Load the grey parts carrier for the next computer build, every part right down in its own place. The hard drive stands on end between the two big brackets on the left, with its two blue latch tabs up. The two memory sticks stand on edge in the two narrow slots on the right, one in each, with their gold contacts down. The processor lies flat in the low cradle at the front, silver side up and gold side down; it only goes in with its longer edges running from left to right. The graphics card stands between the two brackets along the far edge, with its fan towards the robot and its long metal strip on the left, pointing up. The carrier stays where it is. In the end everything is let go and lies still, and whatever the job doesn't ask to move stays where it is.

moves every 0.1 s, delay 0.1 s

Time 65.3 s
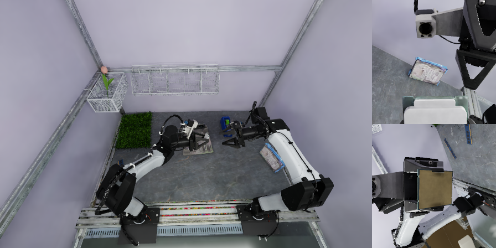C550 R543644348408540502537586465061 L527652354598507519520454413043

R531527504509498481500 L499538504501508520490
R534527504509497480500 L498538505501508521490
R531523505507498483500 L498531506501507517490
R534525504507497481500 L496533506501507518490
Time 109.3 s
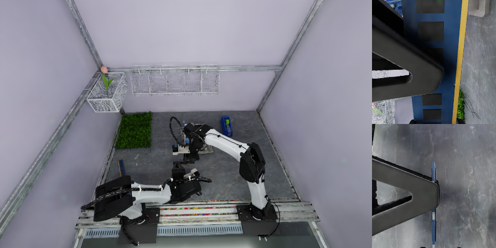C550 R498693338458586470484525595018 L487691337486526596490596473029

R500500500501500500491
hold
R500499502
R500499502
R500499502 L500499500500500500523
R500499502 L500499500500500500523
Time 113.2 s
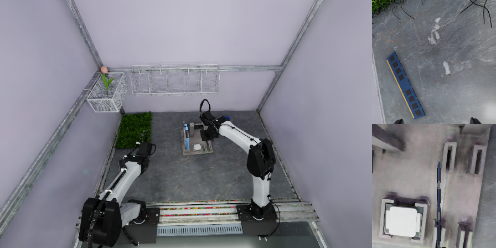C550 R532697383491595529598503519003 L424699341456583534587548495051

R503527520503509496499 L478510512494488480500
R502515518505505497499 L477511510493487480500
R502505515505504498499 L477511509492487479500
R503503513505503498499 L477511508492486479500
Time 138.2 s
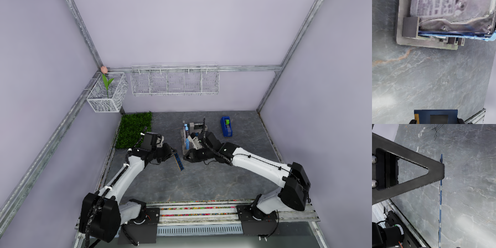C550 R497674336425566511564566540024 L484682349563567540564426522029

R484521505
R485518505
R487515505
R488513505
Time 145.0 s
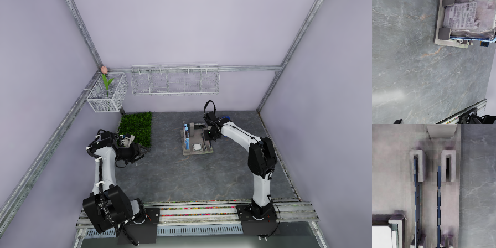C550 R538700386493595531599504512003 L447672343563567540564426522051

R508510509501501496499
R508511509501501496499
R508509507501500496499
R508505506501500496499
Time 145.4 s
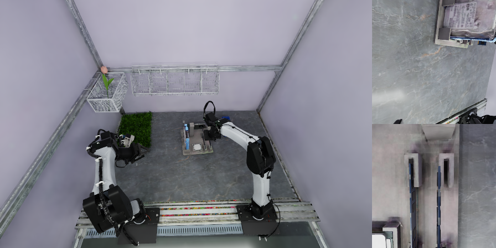C550 R538703387494595531599503512003 L447672343563567540564426522051

R508502505501500496499
R507502504501501496499
R507503503501501497499
R508504502500501497499
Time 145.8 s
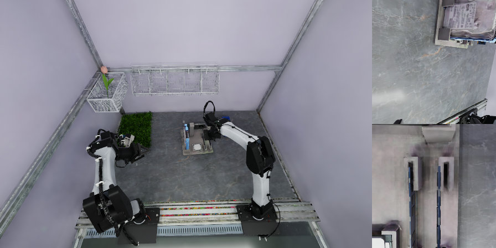C550 R539703388494595532599502512003 L447672343563567540564426522051

R506504502
R505504501
R503502500
hold
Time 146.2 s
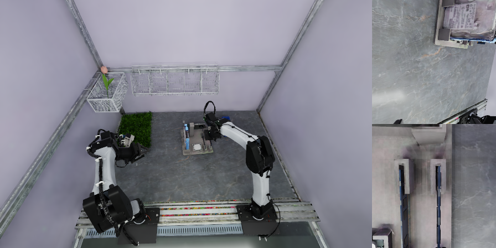C550 R540704389496595532599500511003 L447672343563567540564426522051

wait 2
R500502499
R499505498
R499508498
R498510497500499500499
R499510496
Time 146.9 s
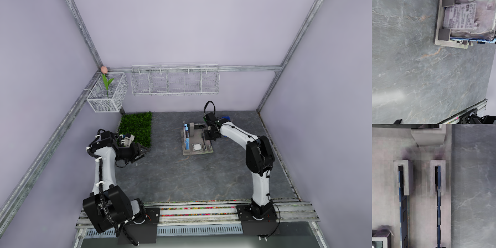C550 R540704389496594533599500512003 L447672343563567540564426522051

R499509496
R498506497
R498506497
R499506497
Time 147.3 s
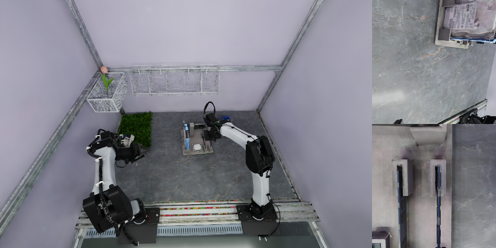C550 R540705389496594533599500512003 L446672343563567540564426522051

R499506496
R499505496
R499503498
hold
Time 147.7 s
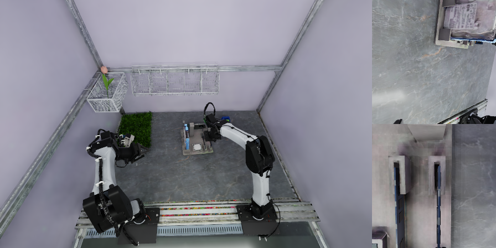C550 R541707389496595532599500512003 L446672343563567540564426522051

hold
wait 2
R500503499
R500505500
R499507500
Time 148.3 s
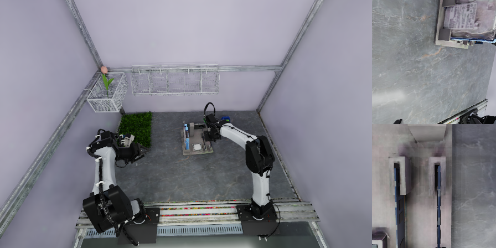C550 R541707389496595532599500512003 L446672343563567540564426522051

R499508501
R499510501
R499511500
R499508500
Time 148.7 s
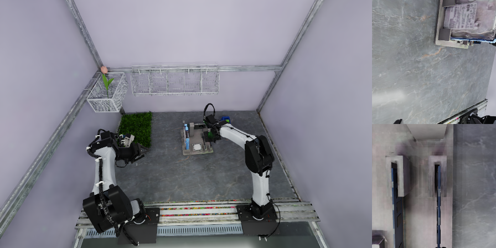C550 R540709389496595532599500512003 L446672343563567540564426522051

R499504500
hold
hold
hold
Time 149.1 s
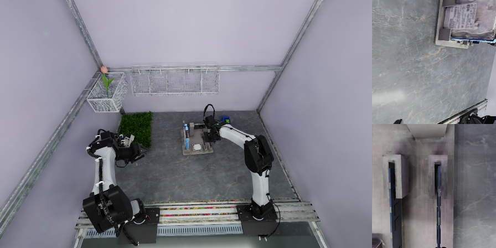C550 R540710389496595532599500512003 L446672343563567540564426522051

hold
R500505500
R500508500
R500510500
R500511500
R499510500
R499509501
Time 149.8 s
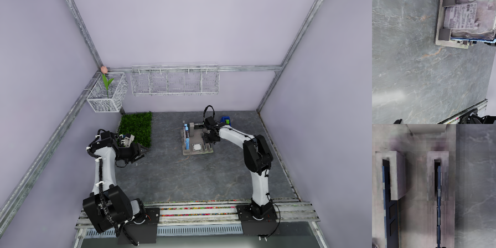C550 R540713389496595532599500512003 L446672343563567540564426522051

R499506501
R499504501
hold
hold
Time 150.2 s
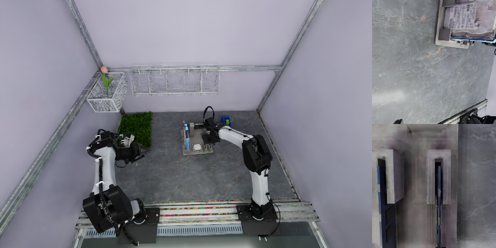C550 R540715389496595532599500512003 L446672343563567540564426522051

hold
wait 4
R501501499500500500515
R500501499500500500515
R500500499500500500511
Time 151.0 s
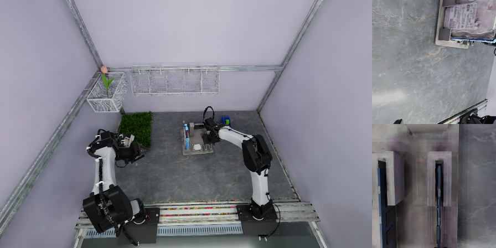C550 R540716389496595532599500512016 L446672343563567540564426522051

hold
R500498501
R499498501
R500487500
R500475500
R500461495500500500534
R499446492502500500534
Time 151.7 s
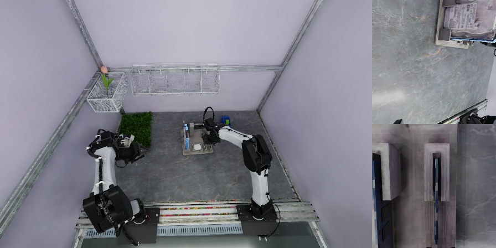C550 R541715388497595531599499512024 L446672343563567540564426522051

R499436480502500501519
R500429469
R501443475502501502500
R502462485
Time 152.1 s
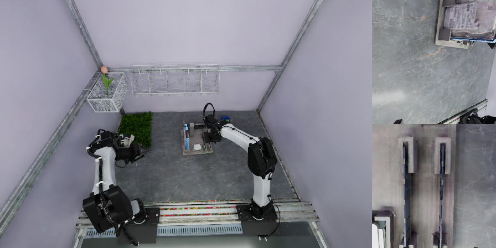C550 R540701383497595531599499514050 L446672343563567540564426522051

R504481494
R504489497
R503488499
R502488500
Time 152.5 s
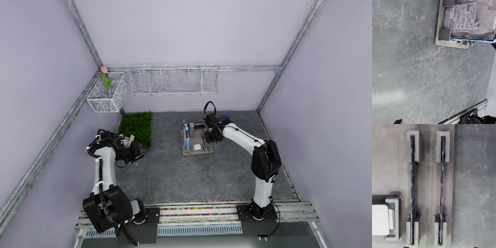C550 R540697380497595531599499514050 L446672343563567540564426522051

R501488501502502501500
R501489502503501501500
R501491502
R501492501
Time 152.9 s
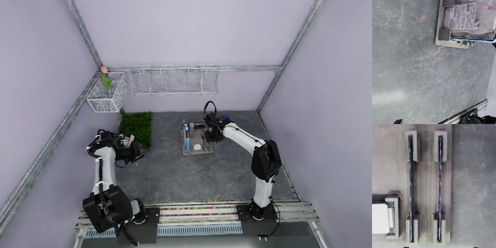C550 R540695380497595531599499512050 L446672343563567540564426522051

R500496501
hold
hold
hold
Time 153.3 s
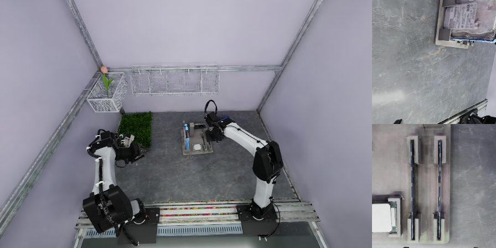C550 R540694380496594533599500512050 L446672343563567540564426522051

hold
hold
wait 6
R500502499
R500502499
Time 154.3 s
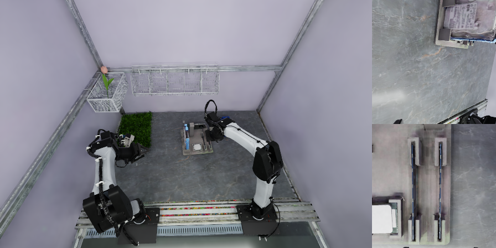C550 R540693381496594533599500512050 L446672343563567540564426522051

R500502499
R501502499
R501502499
R501502499
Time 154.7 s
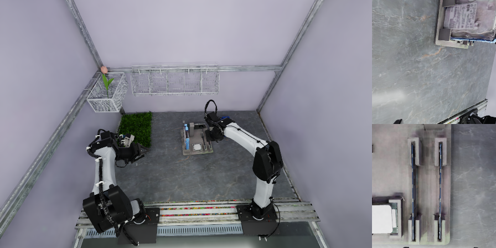C550 R540693381496594533599500512050 L446672343563567540564426522051

R501502499
R500502499
hold
hold
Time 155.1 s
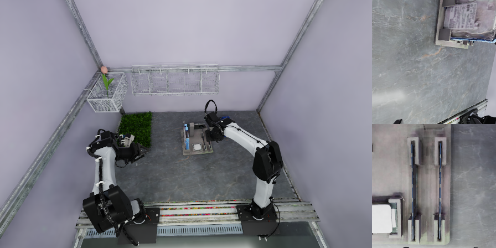C550 R540694381496594533599500512050 L446672343563567540564426522051

done
